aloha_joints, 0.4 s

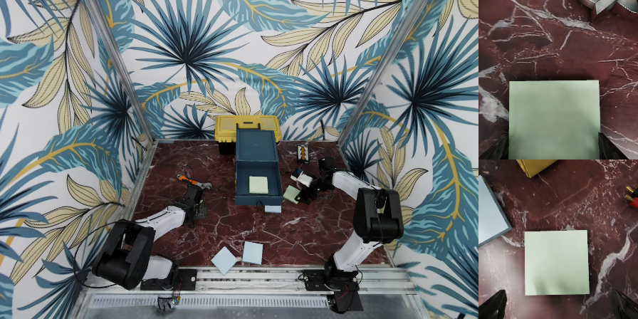R joints -3 99 63 -37 -23 -56, 357 -251 52, 25 39 -89, 84 -55 -1, 93. L joints -18 77 30 -17 -12 -23, 273 247 16, 46 5 -89, 12 -99 0, 74. Camera -131 63 877, 64 -2 -77, 0 -100 2
[-0.320, 1.344, 0.523, -0.295, -0.204, -0.407, 0.79, -0.044, 1.732, 1.091, -0.654, -0.409, -0.978, 0.99]

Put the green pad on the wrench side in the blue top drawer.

[-0.353, 1.249, 0.680, -0.613, -0.232, -0.461, 0.60, -0.016, 1.813, 1.032, -0.501, -0.402, -0.948, 1.00]
